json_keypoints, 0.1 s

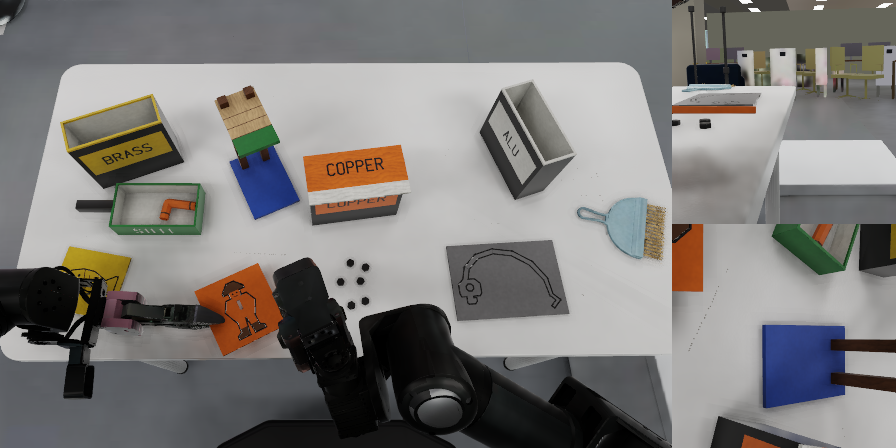R 335 72 123, 65 31 -69, 42 -91 -1, 0. L 296 192 53, -1 -99 -15, 0 15 -99, 4. Camera 145 8 848, 37 -1 -93, 0 -100 1
{"right": {"points": [257.3, 34.2, 206.1, 330.8, 80.9, 122.9, 339.3, 62.8, 122.7]}, "left": {"points": [297.6, 310.3, 70.6, 296.0, 193.5, 40.6, 295.9, 189.9, 64.5]}}

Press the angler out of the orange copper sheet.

{"right": {"points": [234.4, 66.7, 197.9, 293.9, 121.9, 108.9, 305.6, 105.7, 109.0]}, "left": {"points": [297.5, 310.4, 70.6, 295.9, 193.2, 42.7, 295.8, 190.2, 62.5]}}
